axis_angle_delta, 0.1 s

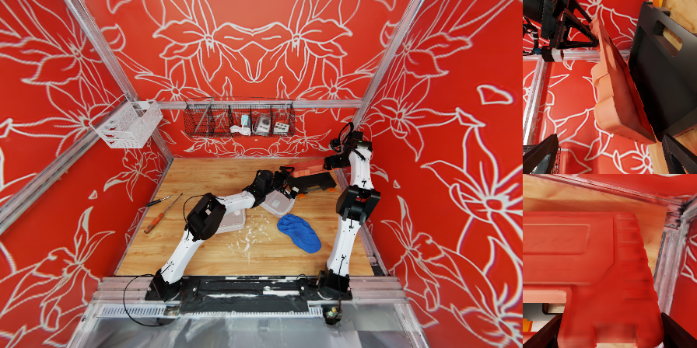R 534 -438 155, 45 9 -89, 22 -98 1, 84. L 473 -202 145, 59 -79 -14, -8 12 -99, 96. Camera -61 -56 790, 65 0 -76, 0 -100 -1

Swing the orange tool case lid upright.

right position: 0.0 0.0 0.3; rotation: 0.03 -0.97 -0.22 0.6; gripper: 7.9
left rotation: 0.24 0.85 0.46 0.1
